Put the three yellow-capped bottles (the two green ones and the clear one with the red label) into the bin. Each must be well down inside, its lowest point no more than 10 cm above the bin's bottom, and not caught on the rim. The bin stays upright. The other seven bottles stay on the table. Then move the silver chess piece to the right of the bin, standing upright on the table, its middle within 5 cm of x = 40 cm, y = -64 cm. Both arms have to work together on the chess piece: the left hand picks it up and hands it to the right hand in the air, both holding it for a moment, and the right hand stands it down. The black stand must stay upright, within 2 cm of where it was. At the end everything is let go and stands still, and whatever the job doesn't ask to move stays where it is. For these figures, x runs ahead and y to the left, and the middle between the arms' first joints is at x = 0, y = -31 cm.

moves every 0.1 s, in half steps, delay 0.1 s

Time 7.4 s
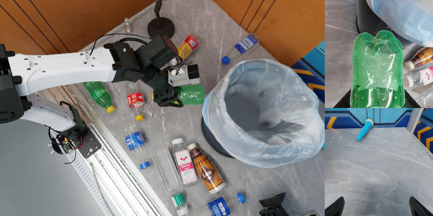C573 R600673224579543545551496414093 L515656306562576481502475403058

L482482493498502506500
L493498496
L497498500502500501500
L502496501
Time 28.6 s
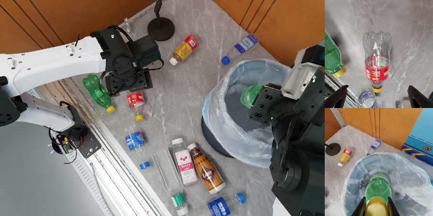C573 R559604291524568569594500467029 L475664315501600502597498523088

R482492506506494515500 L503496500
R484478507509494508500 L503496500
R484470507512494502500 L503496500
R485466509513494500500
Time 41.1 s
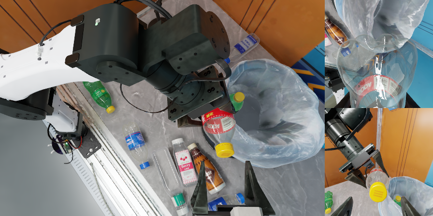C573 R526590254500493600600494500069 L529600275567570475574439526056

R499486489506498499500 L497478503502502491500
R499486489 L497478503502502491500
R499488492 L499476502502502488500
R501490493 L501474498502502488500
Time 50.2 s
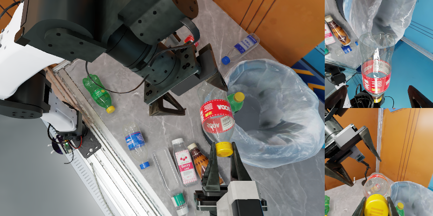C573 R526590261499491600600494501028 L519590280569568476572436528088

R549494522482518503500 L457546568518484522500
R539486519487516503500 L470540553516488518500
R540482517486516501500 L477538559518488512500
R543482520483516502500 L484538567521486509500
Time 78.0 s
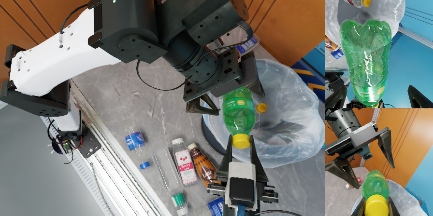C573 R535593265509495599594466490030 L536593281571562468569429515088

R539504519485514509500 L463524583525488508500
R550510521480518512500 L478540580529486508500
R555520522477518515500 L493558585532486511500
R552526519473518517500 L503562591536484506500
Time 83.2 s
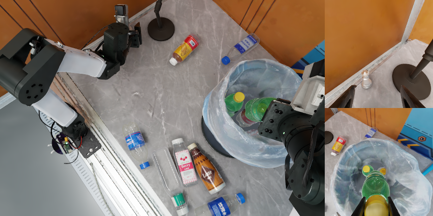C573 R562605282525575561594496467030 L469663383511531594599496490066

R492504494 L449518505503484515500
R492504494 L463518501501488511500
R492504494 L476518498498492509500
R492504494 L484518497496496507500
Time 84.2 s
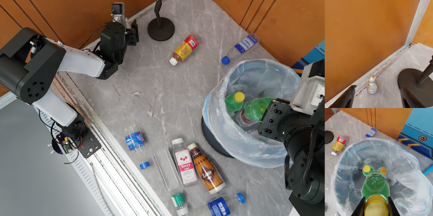C573 R562605282524576561595496468030 L467661384509527596600498491066

R495496493 L487518497495496506500
R497494495 L487518497495496506500
R497494495 L487518497495496506500
R498494496 L487518497495496506500
R498494496 L487518497495496506500
R498494496 L487518497495496506500
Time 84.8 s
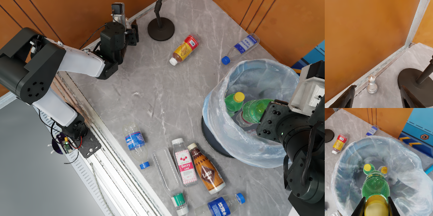C573 R561606282523576561595497468030 L466661384509527596600498491066

R498494496 L488516498495496506500
R498494496 L488514498496496505500
R498494496 L491512498
R498494496 L491510498
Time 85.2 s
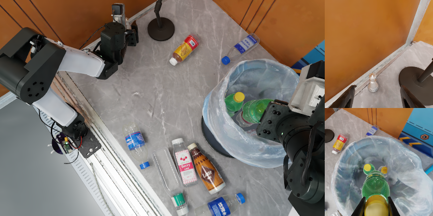C573 R561606282523576561595497468030 L466662384508529595600499492066

R498494496 L491508498
R498494496 L491508498
R498494496 L491508498
R498494496 L491508498
R498494496 L491508498
R498494496 L491508498
R500496497 L491508498
L491508498
L493506499
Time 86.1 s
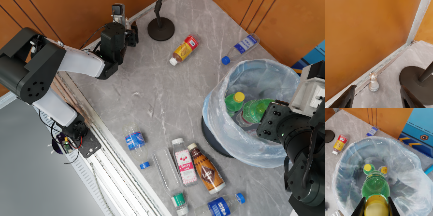C573 R561605281523576561595497468030 L466663384508529595600500492066

L494504501
hold
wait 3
R493530499489498504500 L503500513503502500500
R486558501478496508500 L508498525507504498500
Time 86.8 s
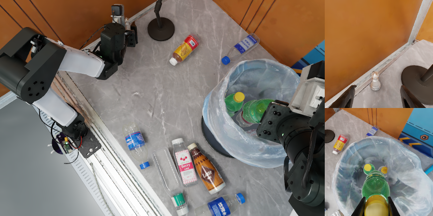C573 R561605281523576561595497468030 L465664384506530595600501493066

R485568503474496510500 L510494529508506496500
R483592512470494514500 L516486531511508493500
R481614520466492519500 L519478536513508490500
R482614519468492517500 L522474536513508490500
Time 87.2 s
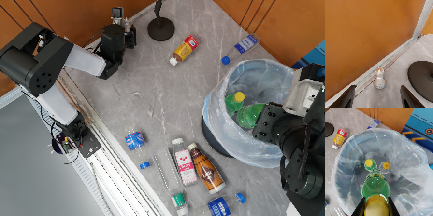C573 R559610281519581556595498470030 L463669386505532594600503494066

R496620520468494517500 L521482538513508490500
R510622519468494517500 L519486539513508490500
R516606518471496513500 L518486538512506492500
R519608524475496511500 L519482536512506492500
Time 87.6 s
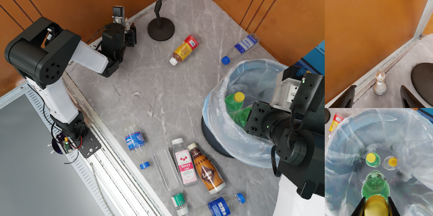C573 R558622283512588547596502472030 L463672390505532594600503493066

R520604526481496510500 L522476533513506490500
R519606534485496509500 L520476535513508490500
R516600534486498507500 L520478529512506492500
R514614530482502503500 L519480531512506492500
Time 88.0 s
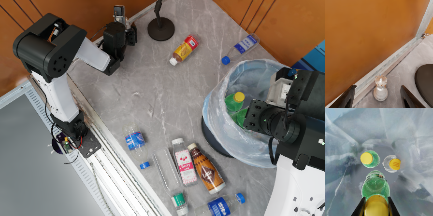C573 R561632287508591541596504473030 L463675393505532595600503493066

R511620525477508499500 L520480532512506492500
R509604518478508498500 L520478529512506492500
R510598513480508496500 L518478528512506492500
R504594508480506499500 L520476526512506492500
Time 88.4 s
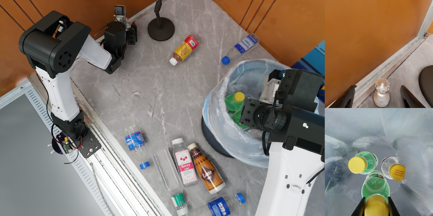C573 R563643290509593536596502471030 L462677395505532595600503494066

R502584504484506500500 L520474526512506492500
R502576504484506500500 L519474524511506493500
R500554497486502504500 L515478513508504494500
R496528492491500505500 L510484503504502495500
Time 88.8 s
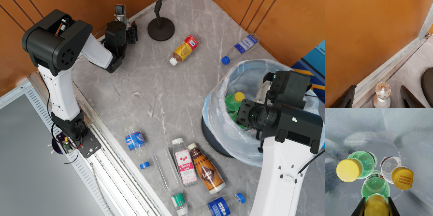C573 R563649290510594532595501469030 L463677397505531595600503494066

R495524493491498505527 L512486502504502495495
R496528492491500505527 L512486502504502495495
R496528492491500505516 L512486502504502495490
R496532492489500504500 L512486502504502495490
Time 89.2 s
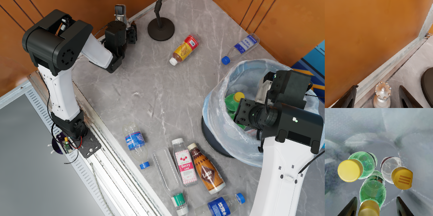C573 R563649290510594533595501469056 L463677397505531595600503494060

R496532492489500504500 L512486502504502495490
R496532492489500504500 L510486503504502495490
R498532490489500504500 L507486504504502495490
R496532492489500504500 L507486504504502495490
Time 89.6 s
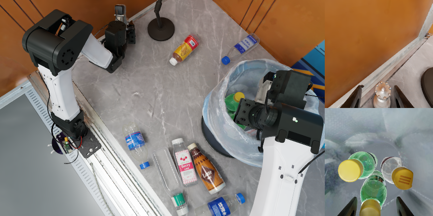C573 R563649290510594533595501469056 L463677397505531595600503494044

R496532492489500504500 L507486504504502495490
R496532492489500504500 L507486504504502495490
R498532490489500504500 L507486504504502495490
R498532490489500504500 L507486504504502495490
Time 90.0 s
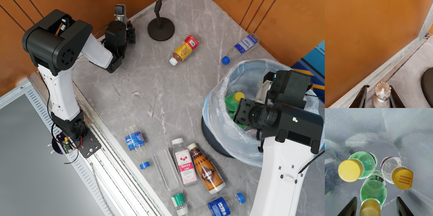C573 R563649290510594533595501469056 L463677397505531595600503494029

R498532493489500504500 L507486504504502495490
R498530493489500504500 L507486504504502495490
R498530493491500505500 L507486504503502497491
R498532496492500504500 L506486502503502497492
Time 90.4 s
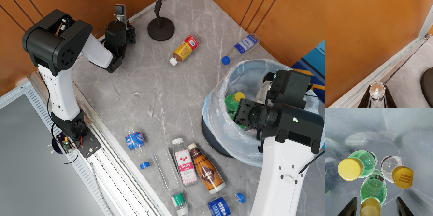C573 R563648290509594533595501469056 L463677397505531595600502494016

R497534495490500502500 L506486502503502497495
R497534495490498502500 L506486502504502498495
R496496486495496506500 L507460504504502498505
R495460475499494507500 L509434505
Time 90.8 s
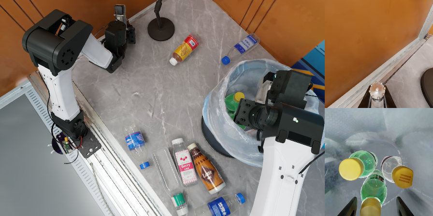C573 R562648290509594533595502469056 L463677397505531595600502494015

R487422469507492504500 L506404499504500498500
R488402464511492499500 L502392494503498500500
R481392454510498490500 L500398487
R480376452515504481500 L497414482493496505500
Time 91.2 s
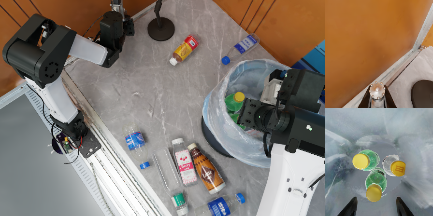C573 R561638288508592538596504472056 L463662397506526596600499494015

R485394465517508480500 L494438482492496506500
R488416483519508480500 L493454484489496507500
R495464493509506489500 L493486489489500507500
R501500498500502497500 L497508495491502505500
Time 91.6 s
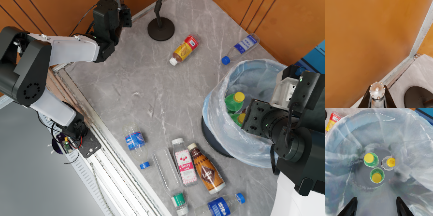C573 R559620283516586548596499471056 L463649394505526596600499495015

R506518499495502503500 L500518497493502502500
R506520499495500503500 L501514498
R504520501 L503512500
R503520503 L501512498
R504518501 L501512498
R504520501 L501512498
R504520501 L503512500
R504518501 L503512500
R504518501 L501512498
R504518501 L501512498
R504518501 L501512498
R504518501 L501512498
R506518502 L501512498
R505518504 L501512498
R507502498503498503500 L519512474497514503500
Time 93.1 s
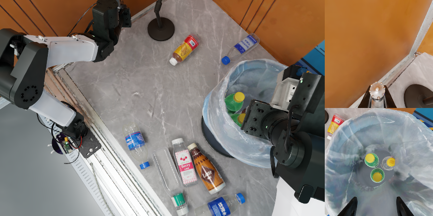C573 R558619282516586548596499471056 L462649394506528596600500494015

R509486492512494502500 L536512450499526502500
R509482492513492503500 L537508445500526500500
R507460485518490500500 L548490438504530498500
R504446483525490498500 L552482437508532496500
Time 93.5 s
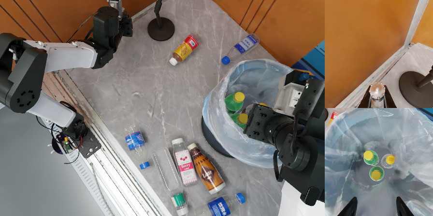C573 R560620281513586549596502472056 L466654387514533593599500485015

R502452476523488498500 L554490428505534497500
R503458471523488498500 L557496425503534500500
R503460474524488496500 L560496427503534500500
R502468473524488496500 L558502426502534501500
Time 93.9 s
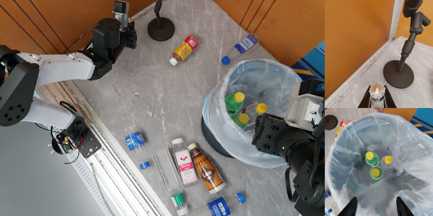C573 R560614275511582557597504475056 L474655376529533590595499469015

R500472482521488497500 L543504442500528503500
R500472482522488495500 L541508441499528504500
R499476479522488495500 L545508436498530506500
R499482470521488497500 L553514422498534506500
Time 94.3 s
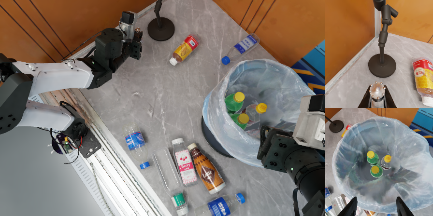C573 R561611269509577563598506479056 L481657366542535584590498456015

R499480479519490495500 L540512439498526506500
R498482480521488497500 L538510438499526504500
R494490479521486497500 L541504435499528504500
R494498469521486497500 L549502421500534503500
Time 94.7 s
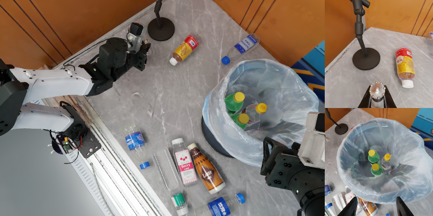C573 R561610263507572569598507482056 L488659356553537576582498443015

R494492482517488496500 L534500443500526503500
R493492484521488494500 L531502443502526501500
R490498484521486494500 L535502435502528501500
R490512471519488495500 L546500419503536503500
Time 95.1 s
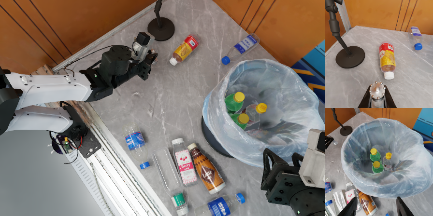C573 R560610258505567574599508487056 L495659347563538567574497432015

R487510471521486494500 L547494414504538501500
R485510475524484493500 L544492415503538500500
R483514476524484493500 L541494415503538500500
R482518480522484492500 L543486416504536498500
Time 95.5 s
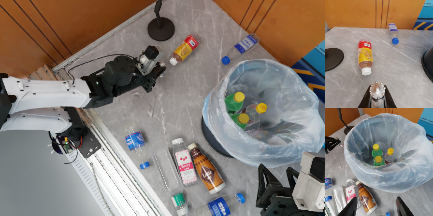C573 R558614251502562578599508491056 L502659334575538554559497419015

R480520483522484492500 L543478419505536497500
R480522483522484492500 L543468419507534495500
R485514490518486494500 L534468443507526495500
R484518492518486494500 L534464440506528492500
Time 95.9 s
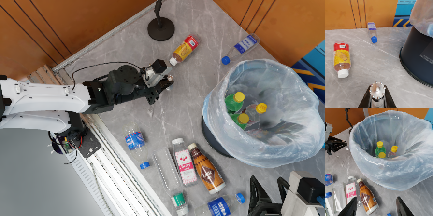C573 R555619246499556583600508496056 L509658321584538539544496410015

R478524492521484494500 L536460434506530492500
R473538486519484495500 L542456418508534491500
R481522492517486496500 L535456438508526491500
R480518496518484494500 L531466440505526494500
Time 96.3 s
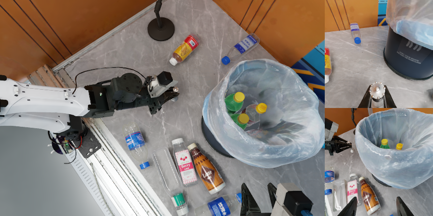C573 R552625242495551586600507501056 L513657310589537527530496405015

R475526495519484492500 L531474434504528495500
R468544489518482494500 L534482414504536498500
R475530492515486494500 L528484435504528498500
R475526495518484494500 L525480435504526498500
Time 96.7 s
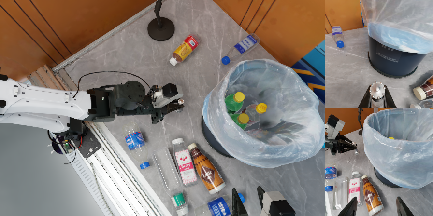C573 R548631240491546588600506507056 L517656299592537514516496401015

R471530497518482494500 L527472429504528495500
R461546491519480495500 L531466412504534493500
R470532496517484496500 L525472435505528494500
R464528499517480496500 L521472434505526494500
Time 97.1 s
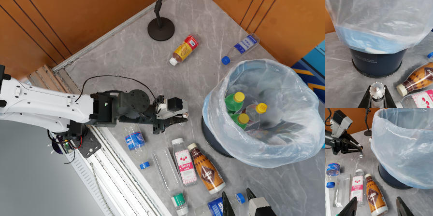C573 R544637238486541590599504514056 L519655288593537501502496400015

R458528501518478494500 L521468427504528493500
R444542498517474496500 L525464407504534493500
R453534498514478496500 L522468430504528493500
R459524503513480497500 L520470431504528493500
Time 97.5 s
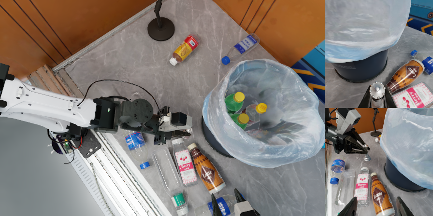C573 R538643237479536591598503522056 L522653277592537488488496401015

R464520506513484500500 L520470426504528493500
R458532507510484503500 L522466407504534493500
R466526503509488505500 L520466426504528493500
R480526509506494502500 L520466428502528491500
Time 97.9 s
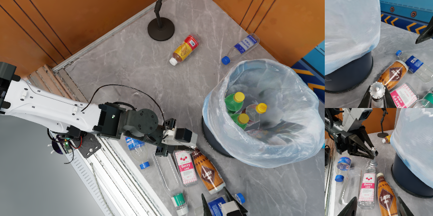C573 R533648238473532591596501529056 L524651265590536475474497403015

R491526514503498500500 L518470427502528491500
R493534515499502502500 L518472422504528493500
R499534514496504502500 L516470433502524491500
R500530513496506502500 L514468445502520491500
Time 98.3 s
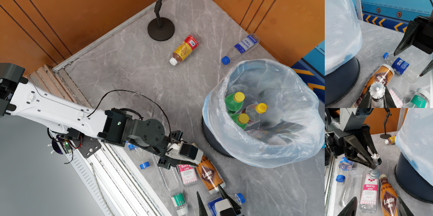C573 R530650239470531590595500531056 L526649255586536464462497407015

R500522513 L514472452502518491500
R498516512 L513474456502516491500
R497516510 L512478460502516491500
R498518509 L509476466502514491500
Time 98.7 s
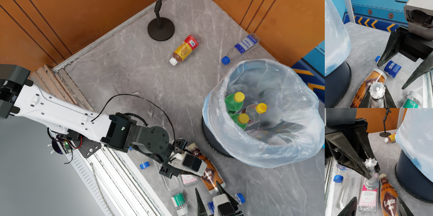C573 R530652241471531590595500530056 L527648248584535458456497410015

R499516504 L510476475502510491500
R499512502499500502500 L510470485500506490500
R496508499 L511470496499500489500
R494504498500498503500 L510470503499498489500
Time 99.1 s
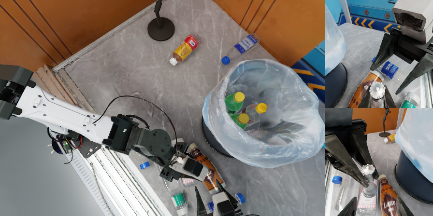C573 R530652242472531591596500530056 L527648246582535455453497412015

R494502498502496501500 L512466507499496486500
R494502498 L511468506497496487500
R494502498 L510466503499496486500
R494502498 L509468502497496487500
R494502498 L510468503497496487500
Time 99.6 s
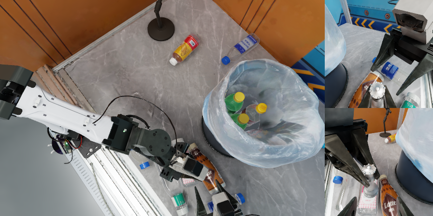C573 R530652242471531591595501530056 L527648246583535456454497411015

R494502498 L509470505499496489500
R494504498 L509470505499498489500
R496504499 L509470502499498489500
R494504498 L509470502499498489500
R496504499 L507470501499498489500
R496504499 L509470502499498489500
R496504499 L509470502499498489500
R496504499 L509470502499498489500
R494504498 L509470502499498489500
R496504499 L509470502499498489500
R496504499 L509470502499498489500
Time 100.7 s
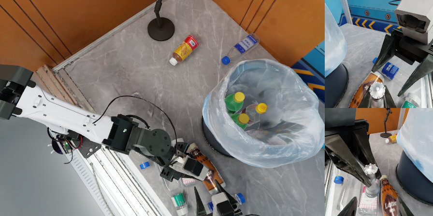C573 R529652242470531590595501531056 L528647247583534456454498411015

R498504499 L507474501498498490500
R498504499 L504476501499498492500
R498504499 L504480501498498493500
R498504499 L504482501499500494500
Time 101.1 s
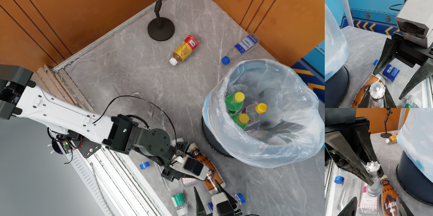C573 R529652242470531590595501531056 L528646247584532457455498411015

R498504499 L503484503
R498504499 L503484500
R498504499 L501484498
R500506513500502500500 L501492498500500497500
R498508527501504498500 L500500500500500500500
R497504539501506498500
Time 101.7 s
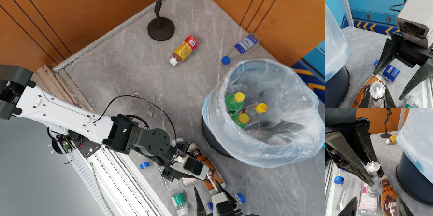C573 R529652242470530590595500532056 L528646247584532457455498411015

R497496542504508498500
R504486537507510498500
R506484536507510498500
R506486534504508498500
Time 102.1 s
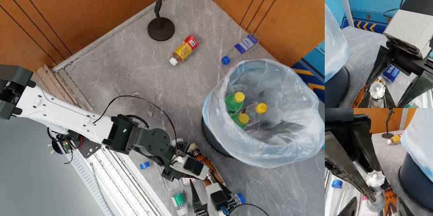C573 R527653247469530590595500532056 L528646247584532457455498411015

R504486529504508498500
R506486518504506498500
R505488509504504498500
R505494504502502501500
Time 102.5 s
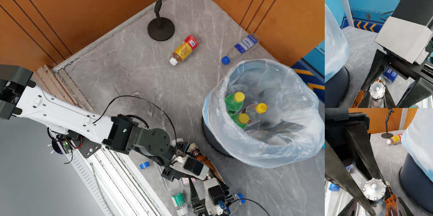C573 R526654249470531590595500532056 L528646247584532457455498411015

R503500500
R501500498499502502500
R498500499499500502495
R498500499499500502495
R501500498499500502490
R500500500499500502490
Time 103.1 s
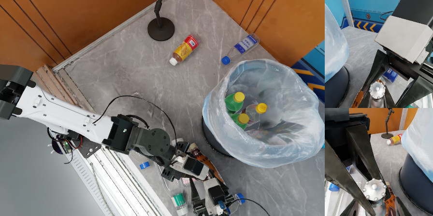C573 R526654249470531590595500532050 L528646247584532457455498411015

R500500500499500502490
R501500498499502502490
R501500498499502502490
R501500498499502502490
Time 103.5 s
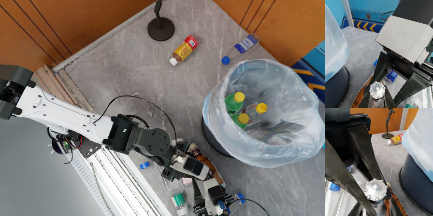C573 R525654249469530590595500532034 L528646247584532457455498411015

R501500498499502502490
R503502500500502500490
R503502500500502500490
R503502500500502500495
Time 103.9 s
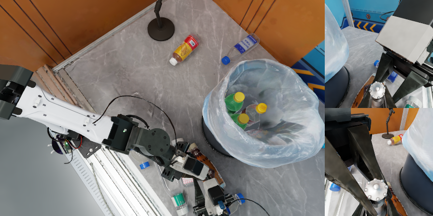C573 R525653249469530590595501532028 L528646247584532457455499411015

R503502500499502502495
R503502500499502502495
R503502500500502500505
R503502500
R503500500
R503502500 L500500500500500500523
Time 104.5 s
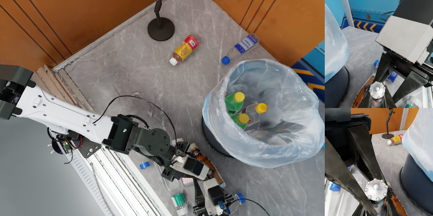C573 R525653249469530590595501532029 L528646247584532457455499411015

R503502500 L500500500500500500523
L500500500500500500515
hold
hold
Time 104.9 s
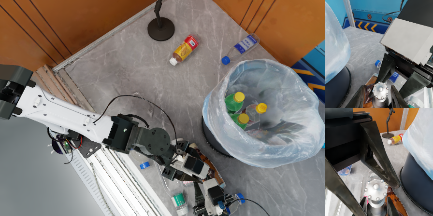C573 R525654249469531590595501532029 L529646248585532458456499410038

hold
L475506505502504504500
L452510515502508507500
R505508481496500502500 L433502525504506508505
R512518460495500503500 L424502533504506511505
R536522462496506502500 L426502533505504512513
